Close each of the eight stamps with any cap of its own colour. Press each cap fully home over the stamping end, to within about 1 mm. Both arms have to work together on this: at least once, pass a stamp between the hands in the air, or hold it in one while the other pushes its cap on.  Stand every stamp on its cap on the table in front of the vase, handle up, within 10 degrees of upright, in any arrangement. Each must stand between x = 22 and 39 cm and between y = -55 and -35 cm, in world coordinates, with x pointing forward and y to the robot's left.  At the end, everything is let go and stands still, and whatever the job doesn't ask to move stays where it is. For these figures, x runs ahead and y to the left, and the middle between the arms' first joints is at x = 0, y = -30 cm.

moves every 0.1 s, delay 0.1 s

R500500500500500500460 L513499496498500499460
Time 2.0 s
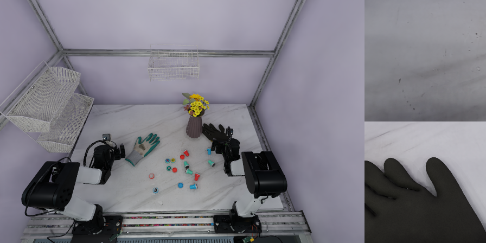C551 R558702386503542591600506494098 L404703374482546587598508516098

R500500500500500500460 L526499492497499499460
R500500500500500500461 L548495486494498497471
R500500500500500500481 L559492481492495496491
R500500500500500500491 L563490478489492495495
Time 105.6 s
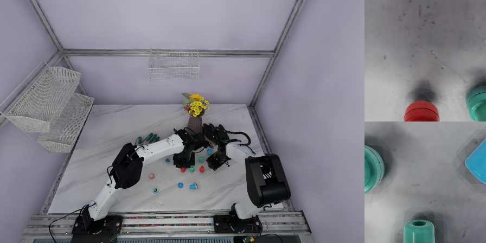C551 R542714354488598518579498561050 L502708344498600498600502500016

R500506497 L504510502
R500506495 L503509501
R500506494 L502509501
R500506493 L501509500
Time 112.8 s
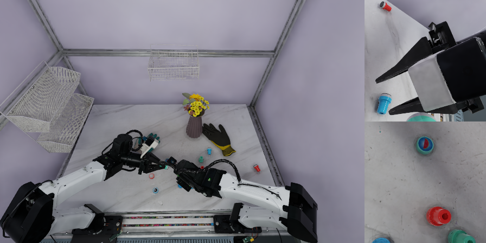C551 R497690336475582552563473573039 L478664330597522496506456410017

R466520538463512489500 L471465513547504491490
R472522531464511489500 L483472511534506493490
R480526525464512487500 L490474508526507494490
R490528515468510488500 L497485500516507496490
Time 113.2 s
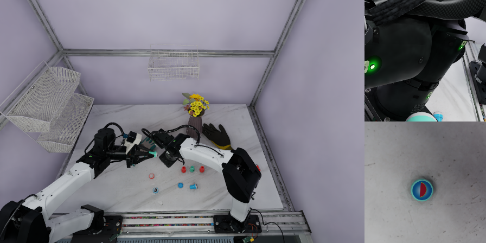C551 R482695354489596527570488570039 L470654337599515505506493400017

R495527508472508489500 L499493496509506498490
R502524498478506491500 L500495493506505498490
R505522494483504493500 L500495493504505498490
R508517490488503495500 L500496493503504498490
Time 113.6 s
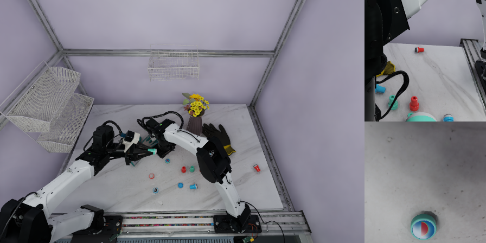C551 R478702360497599510574495568039 L470653337599515504504499400017

R508511491491503497500 L500496494502504498490
R506508494494503498500 L500497495502503499490
R505507496495502499500 L500497496502502499490
R504507497495502499500 L500498498
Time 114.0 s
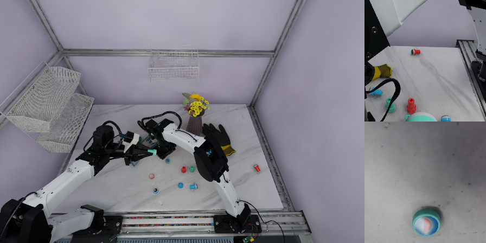C551 R479703359500600507574496567039 L470653336599513501501500400017

R504507497495502499500 L500498499
R504507497496502499500
R503505498497501499500
R501503498
